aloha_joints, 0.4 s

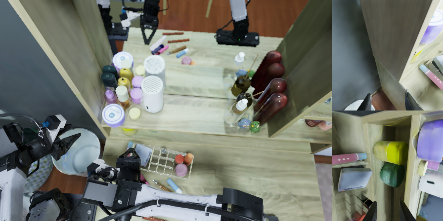R joints 84 113 88 -51 52 -14, 175 88 155, 79 8 -61, 61 -1 79, 28. L joints 31 53 29 -36 57 55, 239 290 149, 67 -57 -48, -64 -77 1, 41. Camera 16 -23 896, 40 2 -92, 8 -100 1
[0.539, 0.930, 0.498, -0.620, 0.988, 0.953, 0.44, 1.461, 1.964, 1.543, -0.898, 0.902, -0.251, 0.30]

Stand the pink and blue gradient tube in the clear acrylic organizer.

[0.539, 0.928, 0.498, -0.620, 0.988, 0.953, 0.44, 1.440, 2.102, 1.793, -1.046, 0.721, -0.891, 0.29]
